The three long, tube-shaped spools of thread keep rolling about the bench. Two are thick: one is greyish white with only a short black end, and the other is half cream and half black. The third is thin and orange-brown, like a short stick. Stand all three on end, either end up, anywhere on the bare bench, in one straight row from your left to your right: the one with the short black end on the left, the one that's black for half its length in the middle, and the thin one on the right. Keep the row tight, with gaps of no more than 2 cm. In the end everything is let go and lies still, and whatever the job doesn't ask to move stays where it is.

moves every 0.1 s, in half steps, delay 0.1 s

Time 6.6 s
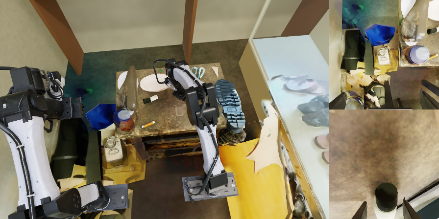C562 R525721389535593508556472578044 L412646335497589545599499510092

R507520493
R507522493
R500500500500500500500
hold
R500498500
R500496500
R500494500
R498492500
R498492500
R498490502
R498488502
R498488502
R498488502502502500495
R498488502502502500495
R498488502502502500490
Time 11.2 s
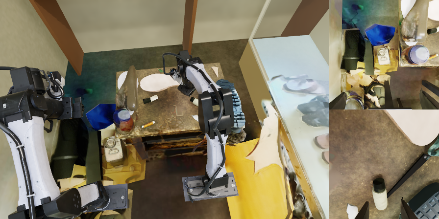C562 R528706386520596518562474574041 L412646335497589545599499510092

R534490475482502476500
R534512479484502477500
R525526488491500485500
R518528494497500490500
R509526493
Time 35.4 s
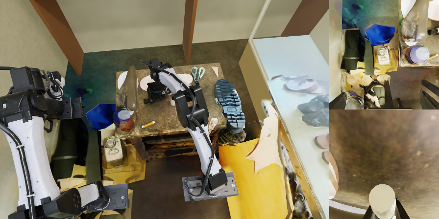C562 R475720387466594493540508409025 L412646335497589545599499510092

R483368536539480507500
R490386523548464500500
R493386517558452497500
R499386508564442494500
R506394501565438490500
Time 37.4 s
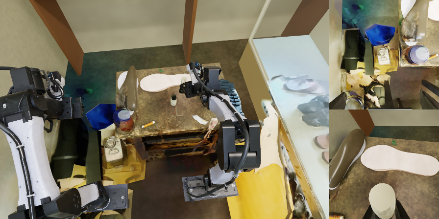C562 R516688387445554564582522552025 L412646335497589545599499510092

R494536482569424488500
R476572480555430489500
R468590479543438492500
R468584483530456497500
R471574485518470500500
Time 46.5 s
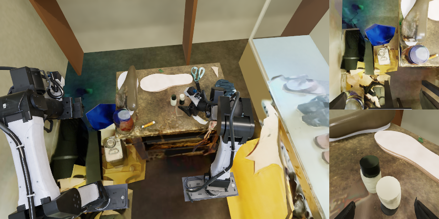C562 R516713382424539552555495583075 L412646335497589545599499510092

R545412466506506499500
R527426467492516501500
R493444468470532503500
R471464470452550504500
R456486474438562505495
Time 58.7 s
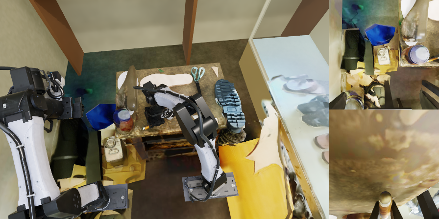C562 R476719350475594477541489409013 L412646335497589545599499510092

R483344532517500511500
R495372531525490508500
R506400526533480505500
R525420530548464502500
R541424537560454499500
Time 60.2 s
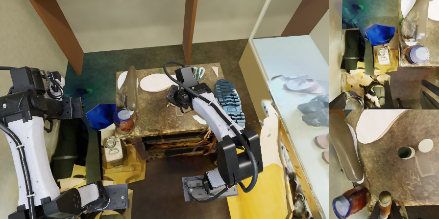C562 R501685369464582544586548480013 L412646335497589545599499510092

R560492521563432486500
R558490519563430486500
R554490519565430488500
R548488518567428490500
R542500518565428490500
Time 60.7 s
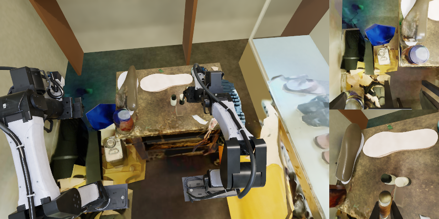C562 R519683377450561561587537533013 L412646335497589545599499510092

R536520521563428490500
R520548520562428493500
R508558519564428494500
R489574511556436495500
R481582508552444497500
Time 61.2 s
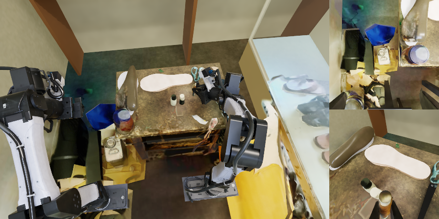C562 R527690384432544558570515570013 L412646335497589545599499510092

R476580504536462499500
R478582500518476502500
R482564496506488503500
R486548495498492504500
R489530491496494504500
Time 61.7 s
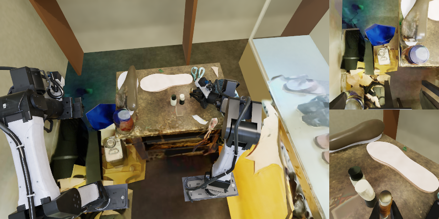C562 R525704387423534553556498583013 L412646335497589545599499510092

R489520493498494504500
R489514493
R489516493
R489516493496496504500
R489518491496496504500
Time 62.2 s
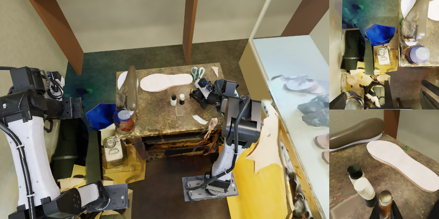C562 R525705387422534553556498583013 L412646335497589545599499510092

R489516491496496504500
R489518491496496502500
R489518491496496502500
R489518491496496502500
R489518491496496504500
R489518491494496505500
R489518489494496505500
R489518489494496505500
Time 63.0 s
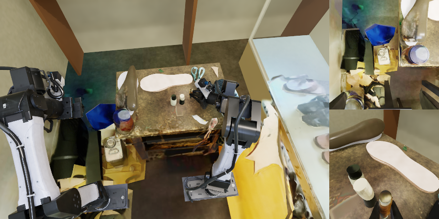C562 R525704387422533553556497583013 L412646335497589545599499510092

R489518489494496505500
R489520489494496505500
R489520489494496505500
R489518489494496505500
R489518489494496505500
R489518489494496505500
R489518489494496505500
R489518491494496505500
R491516493496496502500
R493508495
R496504496
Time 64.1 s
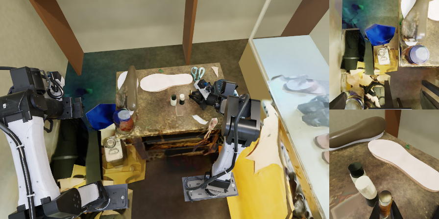C562 R524706387421533552555499584013 L412646335497589545599499510092

R496504496
R491508493
R487512491496498502500
R485514489
R489512491
R493518493
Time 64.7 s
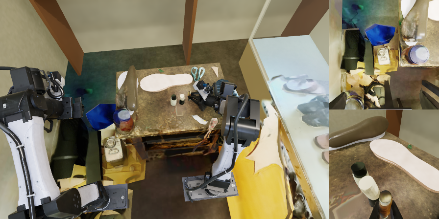C562 R522707385421533551554499584013 L412646335497589545599499510092

R498520496
R498518498
R498518498
R498520498
R498518498
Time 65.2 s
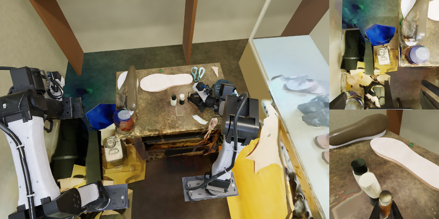C562 R522710385421533551554499584013 L412646335497589545599499510092

R498520496
R498520498
R498518498
R498520496
R498520496
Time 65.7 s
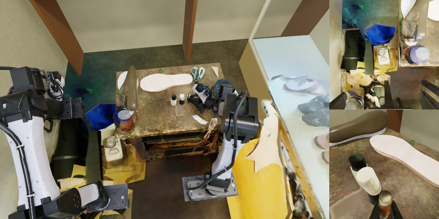C562 R522712385421533551554499584013 L412646335497589545599499510092

R498516496
R498520496
R498520498
R498518498
R500500500500500500500
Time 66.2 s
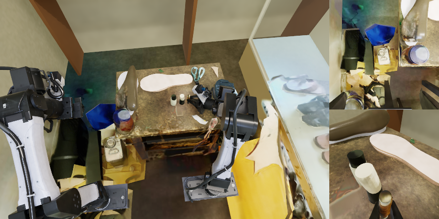C562 R522714385420532551554498584013 L412646335497589545599499510092

hold
hold
hold
R500500500500500500514
hold
R500500500500500500496
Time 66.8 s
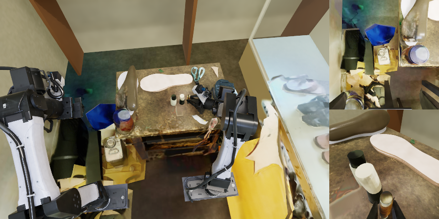C562 R522714385420532551554498584025 L412646335497589545599499510092

R500500500500500500490
R500500500500500500493
hold
hold
hold
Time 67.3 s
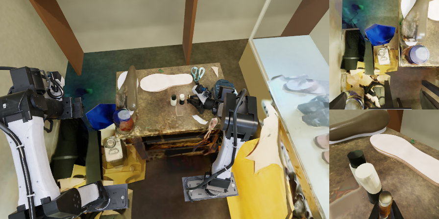C562 R522714385420532551554498584014 L412646335497589545599499510092

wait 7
R500500500500500500507
R500500500500500500507
hold
hold
hold
hold
R500500500500500500540
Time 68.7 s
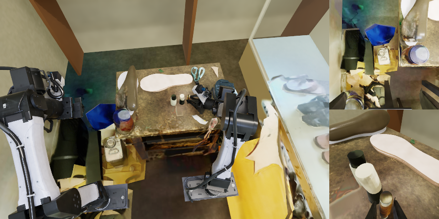C562 R522714385420532551554498584020 L412646335497589545599499510092

R500500500500500500540
R500500500500500500528
R500500500500500500511
R500500500500500500505
hold
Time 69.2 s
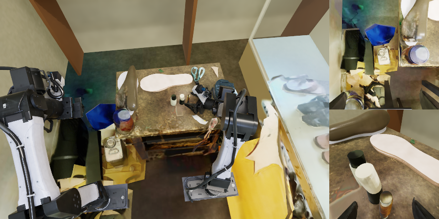C562 R522714385420532551554498584069 L412646335497589545599499510092

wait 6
R519478488
R536456479
R554416473508500499500
R570376478520500496500
R563368488528496494500
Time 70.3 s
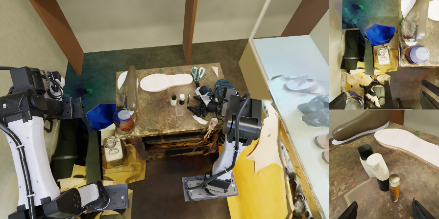C562 R526712378420537547554512583069 L412646335497589545599499510092

R554372501533494491500
R541396506533494491500
R533414507530496493500
R523436510526498494500
R517450513522498494500
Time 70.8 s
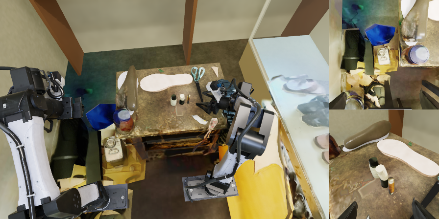C562 R534696375420535548553506584069 L412646335497589545599499510092

R513458511518498494500
R513460513518500496500
R513462513518500496500
R513462511514500497500
R513464511514502497500
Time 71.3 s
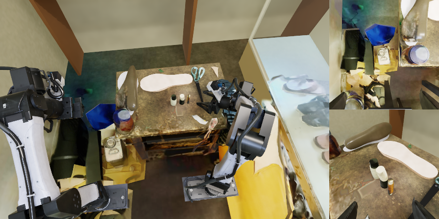C562 R534695375419534548552504585069 L412646335497589545599499510092

R513462513516502497500
R513464513514502497500
R513464511514502497500
R511464511514502497500
R511466511514502497500
R513466511512502497500
R511468509512502499500
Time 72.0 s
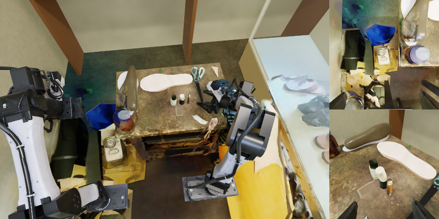C562 R534695375419534548552503585069 L412646335497589545599499510092

R511468509512502499500
R511468509510502499500
R511468509510502499500
R511468509510502499500
R511468509510502499500
R511468509510502499500
R511468509510502499500
R509470509510502499500
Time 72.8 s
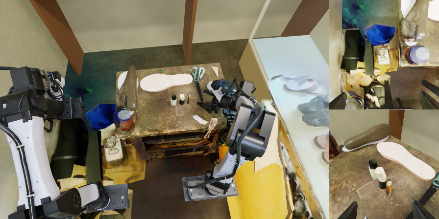C562 R535694375420533549553502585069 L412646335497589545599499510092

R507476507508500499500
R505486506
R504494504
R502496504
R502498502
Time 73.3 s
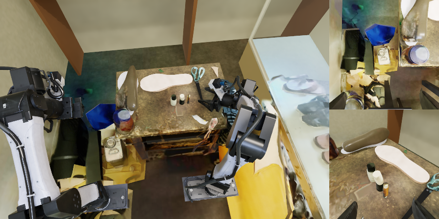C562 R536691376420532551553499585069 L412646335497589545599499510092

hold
hold
hold
hold
hold
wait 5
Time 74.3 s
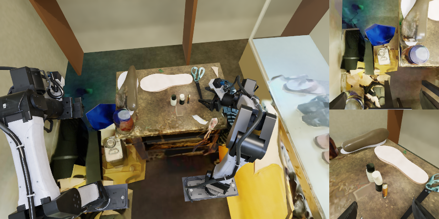C562 R536691377420532551553498585069 L412646335497589545599499510092

hold
hold
hold
hold
hold
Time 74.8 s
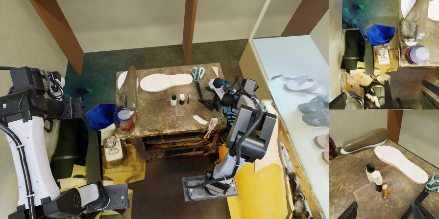C562 R536691377420532551553498585069 L412646335497589545599499510092

done
